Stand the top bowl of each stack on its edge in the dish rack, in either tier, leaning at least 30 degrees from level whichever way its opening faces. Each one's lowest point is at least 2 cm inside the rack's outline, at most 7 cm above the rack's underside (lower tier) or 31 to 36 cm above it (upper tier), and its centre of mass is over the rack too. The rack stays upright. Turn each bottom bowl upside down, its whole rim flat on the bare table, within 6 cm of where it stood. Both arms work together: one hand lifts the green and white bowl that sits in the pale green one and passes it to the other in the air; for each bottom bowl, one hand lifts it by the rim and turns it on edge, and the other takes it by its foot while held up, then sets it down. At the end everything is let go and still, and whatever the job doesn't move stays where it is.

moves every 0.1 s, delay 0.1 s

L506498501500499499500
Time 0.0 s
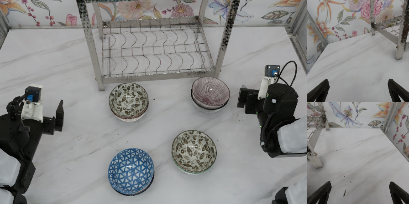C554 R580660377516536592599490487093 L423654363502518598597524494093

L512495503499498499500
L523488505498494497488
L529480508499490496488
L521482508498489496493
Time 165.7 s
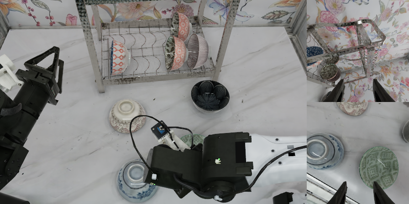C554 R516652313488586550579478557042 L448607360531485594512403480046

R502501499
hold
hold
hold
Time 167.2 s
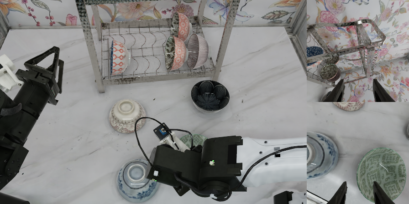C554 R517660316489585551580477555042 L448607360531485594512403480046

R492514504498497501500
R493514503498498501500
R492511501498498500500
R493511501498497500500
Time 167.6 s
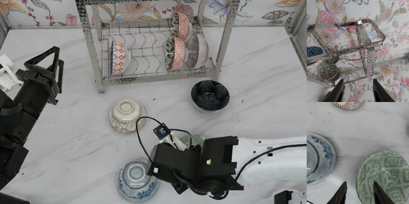C554 R517664318489585551580477555042 L448607360531485594512403480046

R493511501498497500500
R494512502
R495512501
R494511501
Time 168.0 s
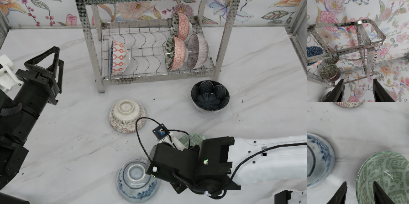C554 R517666319489585551580477555042 L448607360531485594512403480046

R494508500
R493506499
R494505499
R494505498
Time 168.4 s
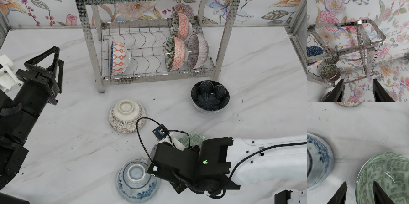C554 R517667320489585551580477555042 L448607360531485594512403480046

R495505498
R495505498
R496504499
R497503499
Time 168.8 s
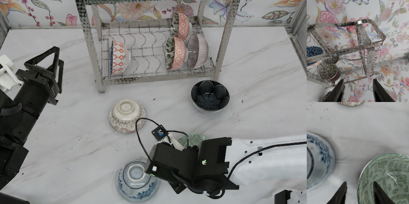C554 R516668319488586550579478557042 L448607360531485594512403480046

R498501500
hold
hold
hold
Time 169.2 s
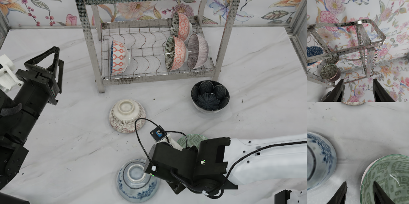C554 R515668319488586549579479558042 L448607360531485594512403480046

hold
R500500500500501499460
R500500500500501500460
R500499500500501500482
R500499499500501500495
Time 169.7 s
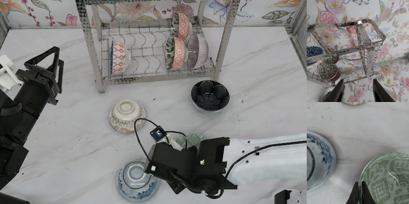C554 R515668319488586549579478558007 L448607360531485594512403480046

R500499499500501500495
R500499499500501500495
R500495500
R500490500
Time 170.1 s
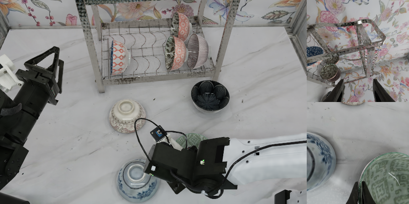C554 R515668319488586549579478557007 L448607360531485594512403480046

R500478501500501504495
R499467502501501509495
R497455505502501518495
R495448508503502524495
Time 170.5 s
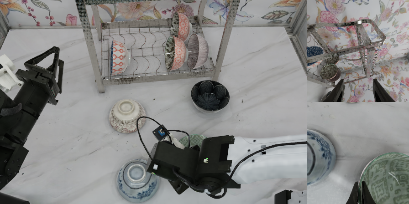C554 R517665318487587547580481557007 L448607360531485594512403480046

R495450509504502527495
R497457508503502527495 L501500500
R498464507503501527495 L508501497501502500500
R496464508503501528495 L515503494501504500500
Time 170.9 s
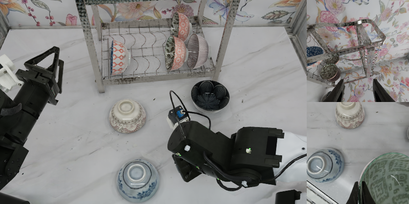C554 R517652321468581549585502552007 L448607360531485594512403480046

R492461508504501530495 L526506488501508500507
R489458508505501531495 L533506484502511500507
R487464507505500525495 L525502487503508499500
R488463507506500526495 L526501486503508499505
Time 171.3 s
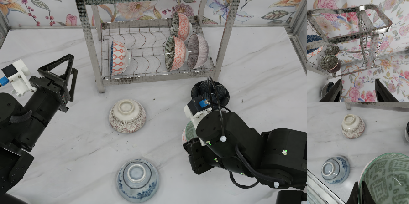C554 R519645322453572551585521549007 L457611356541487590510402481053

R489460508506500527495 L528500484504509499505
R490462508506500525495 L526499485504508499500
R489456509507500528495 L526500484504509499506
R488453509508499529495 L529499482504509499506
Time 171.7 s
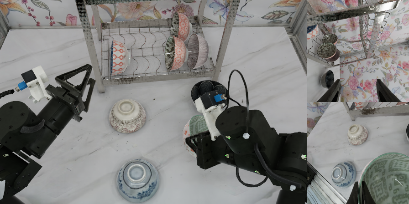C554 R519640323443563552581536546007 L467614351551487585508402481058

R490457508508499527495 L525498484504508499500
R490451507509499529495 L527498483504509499505
R490447507509499530495 L528498482504509499505
R491450507509499528495 L525498483504508498500
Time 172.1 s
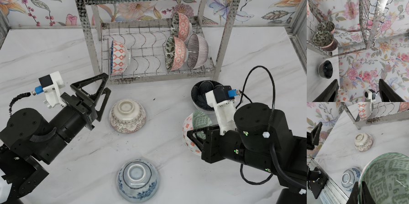C554 R520635325434552554575550543007 L476616346560487579506402480066

R493446507510500529495 L527498481504509498506
R494444507511500531495 L527497481504509498506
R495446505511499528495 L524496483504508498500
R497442505512499529495 L525495482504509498505
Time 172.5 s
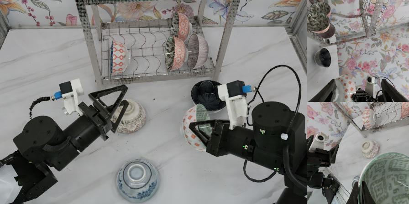C554 R520629327428539557566564540007 L487619339570489570504402480072

R497441504512499529495 L525493483504509497505
R498441504513499529495 L526492483504509497500
R499442502513498527495 L524490486504508496500
R500444501514498525495 L521485490505507495500
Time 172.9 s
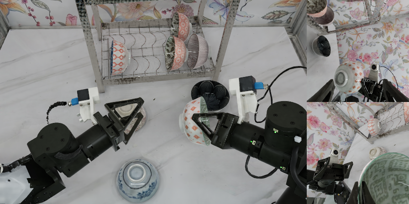C554 R521624329424526560555575537007 L495623333577491563504402481077

R500445500514498523495 L519481492505507494500
R500448498515498521495 L517478494505506494500
R500451498514498519495 L515478493505506494500
R501452497515498517495 L514480493504506494500
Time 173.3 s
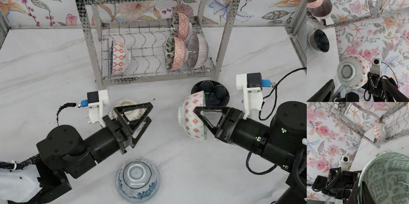C554 R522619330422516561545581537006 L499624332580491559503402480077

R502453497515499517495 L514483494504506495500
R502453497515499517495 L515484494504507495500
R503453497515499516495 L515483494504507495500
R503455497515499515495 L513482494503506495500
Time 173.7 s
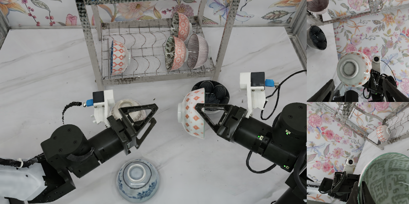C554 R522617330422511561540584536006 L502624331582490556502402480077

R502457496515499513495 L510481495503505495500
R501460495515498511495 L507482496503504495500
R501461495515498510495 L506484497503503495500
R501462495515498510495 L506484497503503495500
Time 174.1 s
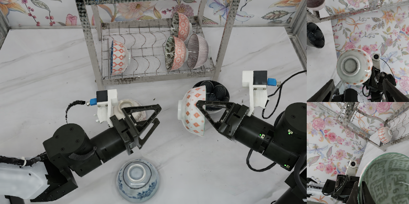C554 R522615331422508562537586536006 L503624330584489554501402479077

R502462495515499510495 L505484498503503495500
R502465495514499509495 L504487498502502496500
R501470497512499507495 L503491498501501497500
R500478498509500505495 L501496499
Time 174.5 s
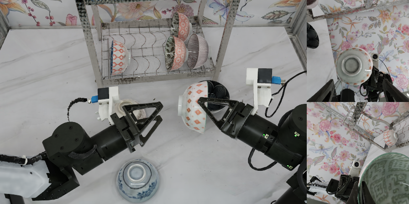C554 R522610330421500561532585542006 L505620330584485552497403477077

R500484499507500504495
R501488500505500502495
R501493501503501501495
R500497500
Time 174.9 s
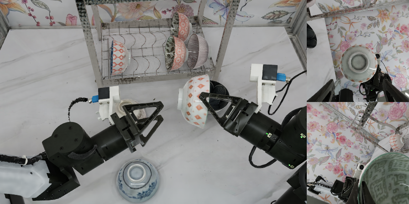C554 R522606330421493560529583547006 L505620329584484552496403477077

hold
hold
hold
L506498505500500501500
L513496509500501501500
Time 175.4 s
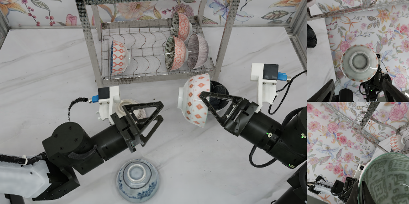C554 R522606330421493560529583548006 L505619329584484552496403477077

L518496512
L518501511499502502500
L515505509498502503500
L512505508498502503500
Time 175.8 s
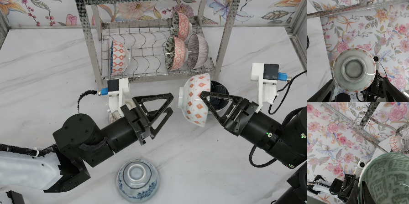C554 R522606330421493561529583548006 L511616332584482550494403476077

L509505507498502503500
L507506507499501503500
L507508507498501503500
L507508507498500503500
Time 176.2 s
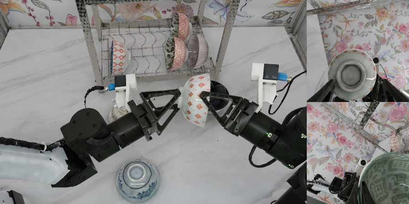C554 R522606330421493561529583548006 L514615333585482549493403476077

L507506507499500503500
L505506506499500503500
L503505505
R499500498 L502506503
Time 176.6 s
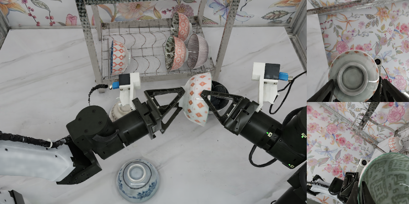C554 R523605330422493562531583547006 L516615335585482549493403477077

R498500498 L501506503
R498501498 L501505503
R499500498 L501505502
R499500498 L501505502
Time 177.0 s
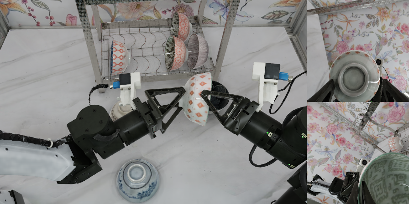C554 R523605330422493562530583547006 L516615335585483549494403477077

R499500499 L500504501
L500503501
hold
hold
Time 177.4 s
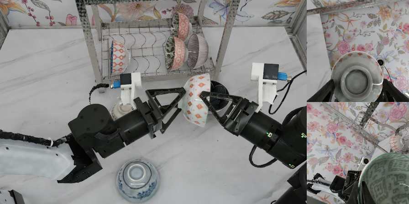C554 R522606330421493561530583548006 L516616335586484549495403478077

L500501500500500500460
L500500500500500500460
L501499498501501500460
R498501498 L501499498501501500460
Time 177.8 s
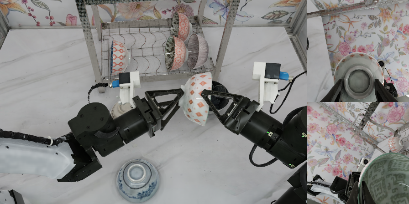C554 R523605331422493563531583547006 L515617337585485550496403478051

R498501498 L501499497501501500460
R498501498 L501499498501501500460
R498501498 L501499498
R498501498 L501499498
R498501498 L501499498
R498501498 L501499498
R498501498 L501499498
R498501498 L501499498
R498501498 L501499498
R498501498 L501499498
R498501498500498500540 L501499498
R498501498500498500540 L501499498
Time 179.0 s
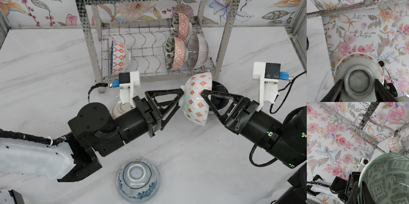C554 R523605330422493562530583547013 L516617337585485550496403478051

R500502500499500500528
R504507506498504499500 L498494501500498497490
R504508507498504498500 L497493501500498497490
R504508507498504498500 L497493502500498497490
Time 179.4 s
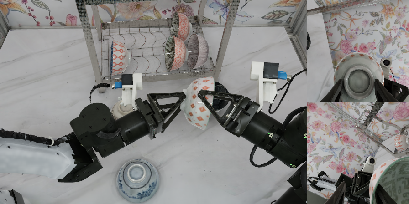C554 R521603328419490558526582550046 L517618336587487548498403478051

R504508506498504498500 L496493503500498497490
R503507505498503498500 L497494502500498497490
R509508503498503498500 L498496501501499500490
R514508500498502499500 L500499500502499503490
R527508498496503501500 L503506498504500510490
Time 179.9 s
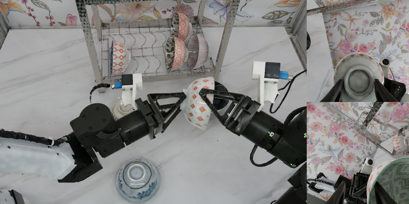C554 R523604330421491561528583549046 L517618336587487548498403478051

R533511496493501503500 L506512496506501516490
R534520504488502505500 L508515494507502520490
R528527509483500507500 L509518494507503522490
R516531509482496507500 L508516494506503520490
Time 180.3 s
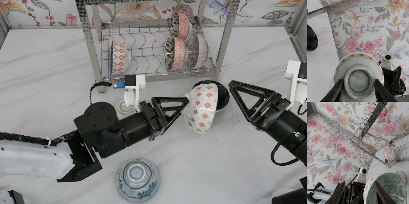C554 R538603333431488571530585544046 L518622335588497547510404474051

R514530511483495508500 L507515495506503519490
R514528515484496509500 L506514495506503519490
R518527520485498509500 L506513494507503519490
R511518513490497507500 L504508495506502514490
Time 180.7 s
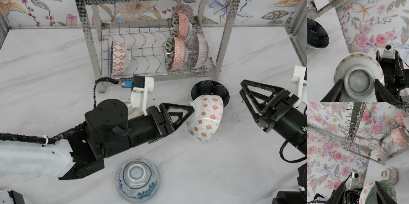C554 R546612340435496576525593527046 L520628333589511545527409469051

R512515511493498507500 L504508495506502514490
R515515512494499507500 L503509497506502515490
R522520518491501508500 L503508498506502516490
R517517515492501506500 L502506498505501513490
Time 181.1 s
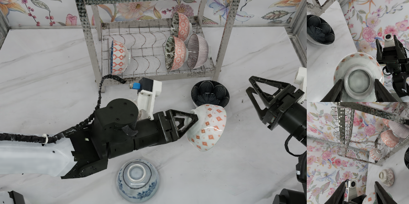C554 R553617346439499579518597515046 L522631331588522542538415464051

R516516513494500506500 L501508498505501514490
R518515512495501506500 L501511497505502516490
R525520516493502507500 L502511498506502517490
R518518512493501506500 L502509498505501514490
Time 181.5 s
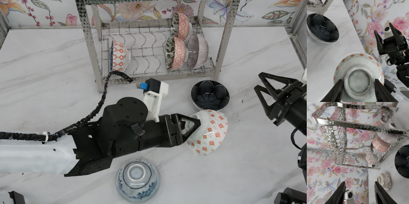C554 R562623353443503582511599504047 L523634330586531542548422460051

R517516511495500506500 L501513498505501515490
R519514512496501506500 L500517498505501517490
R525515515495502506500 L501520499505502520490
R518511512496501505500 L500518500504501517490
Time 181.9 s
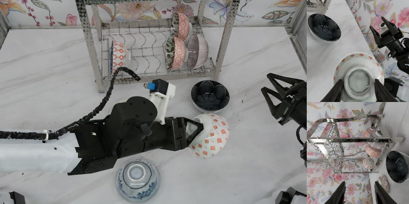C554 R570631358447508585503600493047 L524635329583538541555430455051

R518506513498501504500 L500522499505502520490
R520503514500501503500 L499526497506502524490
R518503513 L500529496507503528490
R510501508500499502500 L499531496507504531490
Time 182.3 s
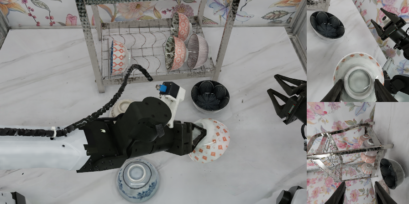C554 R578638363451511587495599485047 L526639328577549541564442450051

R500495502502497500500 L495533497508503532490
R498493500502497500500 L493535497508503533490
R498495499501497500500 L490537497508503534490
R498496499 L488537497508503535490
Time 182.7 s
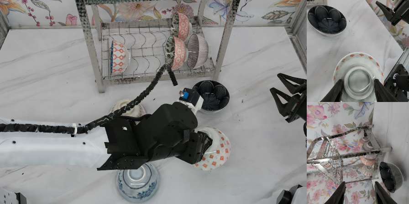C554 R579638364452511587494599484047 L529645326566563542572462442051

R498496499 L486537499508503533490
R498498499 L484536500508502530490
R498499499 L482530501506501525490
L482527502505500520490
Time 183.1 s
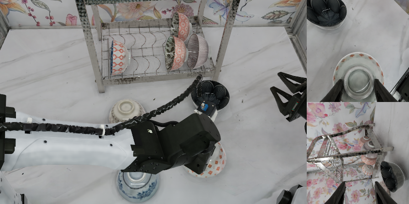C554 R579637364450510586495599486047 L530653324552574543576484437051

L483522503504499516490
L485520504503499513490
L486520503502499512490
L487518503502499511490
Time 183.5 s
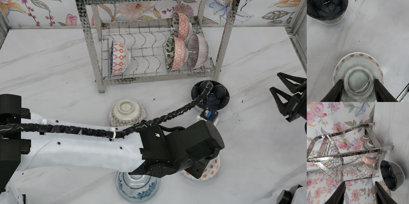C554 R579637364449510586494599485047 L529657324546577545576492436051

L487518502502499510490
L487519502502498509490
L488518502502498508490
L488517502502498508490
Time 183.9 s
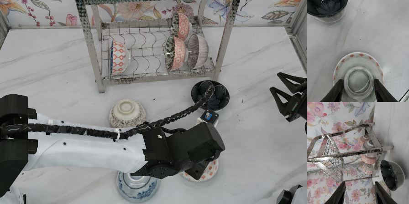C554 R579637364449510586494599485047 L529659324544578545576494436051

L486515502501498508490
L486515502501498508490
L485515502501498509490
L485515502501498509490
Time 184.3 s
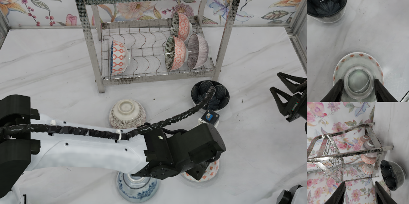C554 R579637364449510586494599485047 L529660324545577545576494436051

L486514501501499508490
L487512500500499507490
L490508500500500505490
L493506500500500504490
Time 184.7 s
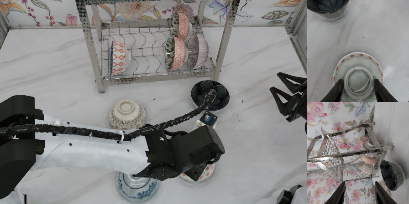C554 R579637364449510586494599485047 L527662325541579547577498437051

L496504500
L498502500
hold
hold
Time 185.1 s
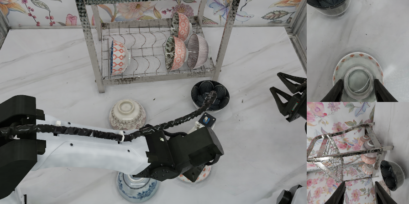C554 R579637364449510586495599485047 L525663325538580547577500436051

hold
hold
L500499500500500500518
L500499500500500500518
L500496500500500500516
